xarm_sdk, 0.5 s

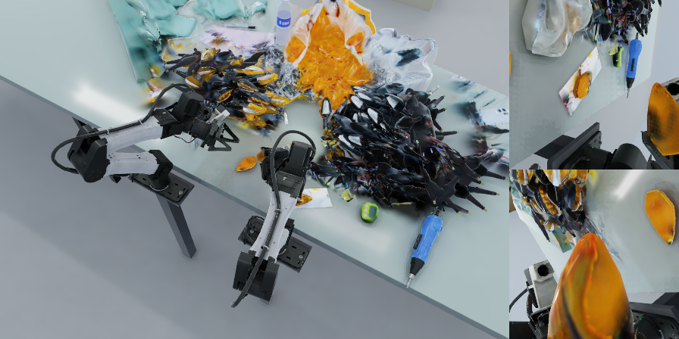R 169 -86 194, 42 75 -50, -53 -25 -81, 48. L 183 42 158, 29 -86 -43, 6 -43 90, 60. Camera -410 -376 1157, 46 26 -85, 50 -87 1
right.set_servo_cartesian([168.9, -86.1, 194.4, -121.8, 16.9, -39.6])
right.set_gripper_position(443)
left.set_servo_cartesian([182.9, 41.5, 157.9, 115.4, -3.9, 16.7])
left.set_gripper_position(558)

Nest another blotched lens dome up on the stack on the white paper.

right.set_servo_cartesian([163.8, -134.7, 149.9, -159.5, 8.3, -55.9])
right.set_gripper_position(386)
left.set_servo_cartesian([176.9, 42.8, 125.3, 156.1, -29.0, -7.1])
left.set_gripper_position(553)
